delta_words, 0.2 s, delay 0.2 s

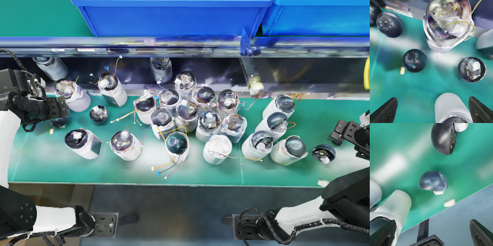R 525 667 204, 4 100 5, 81 0 -59, 93. L -456 657 323, -13 91 40, 96 2 28, 89. Camera 825, 0 92 39, 100 0 0

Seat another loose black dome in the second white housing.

R right 0 tipaway 0 open 1 L left 45 down 50 away 8 tipnear 1 ccw 6 tipright 1 open 1
